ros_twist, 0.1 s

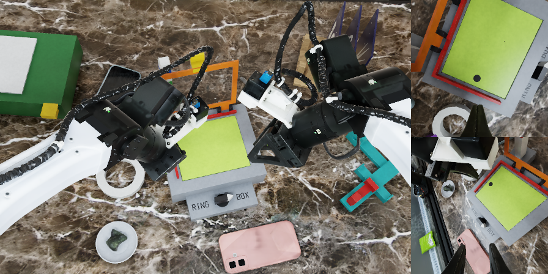R 267 -103 184, -4 64 -77, 80 -44 -41, 29. L 289 50 99, 21 -28 -93, -79 -61 1, 0. Camera -3 7 850, 40 -3 -92, 0 -100 4

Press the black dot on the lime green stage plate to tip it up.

right_twist: {linear: {x: 0.047, y: -0.039, z: -0.030}, angular: {x: 0.66, y: 0.52, z: -0.79}}
right_gripper: {position: 0.030}
left_twist: {linear: {x: 0.000, y: 0.005, z: -0.001}, angular: {x: 0.00, y: 0.03, z: -0.02}}
left_gripper: {position: 0.000}
